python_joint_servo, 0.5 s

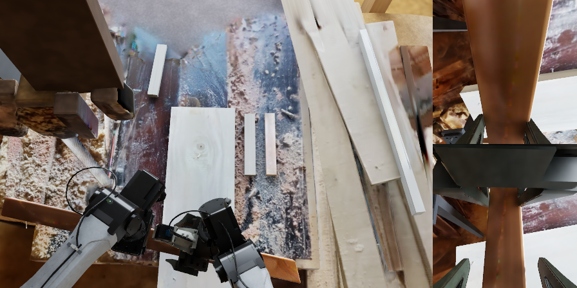R joints 27 73 46 -30 -36 -41, 225 -2 148, 13 73 -67, 99 -17 0, 77. L joints -32 93 79 -77 1 -111, 238 82 147, -2 0 -100, 98 -18 -2, 41. Camera 91 -101 1076, 38 1 -92, 3 -100 0
right.servo_j([0.476, 1.272, 0.811, -0.519, -0.631, -0.719])
right.gripper.move(0.077)
left.servo_j([-0.551, 1.616, 1.377, -1.348, 0.011, -1.943])
left.gripper.move(0.041)

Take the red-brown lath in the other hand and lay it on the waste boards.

right.servo_j([0.481, 1.276, 0.789, -0.496, -0.624, -0.712])
left.gripper.move(0.000)
